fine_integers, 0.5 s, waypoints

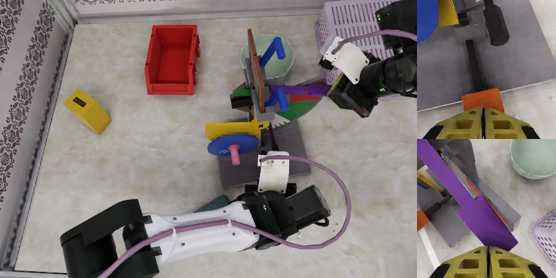R 378 -117 204, 25 52 -82, 88 -47 -3, 0. L 246 -2 55, 67 -1 -74, -3 -100 -1, 0. Camera -2 15 853, 40 14 -91, 6 -99 -13
37803,-11701,20399,-23378,-13794,-7123,0,24594,-179,5503,29278,-532,11335,0

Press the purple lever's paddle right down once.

37265,-11810,17621,-23702,-13639,-6214,0,24575,-195,5486,29279,-533,11329,0
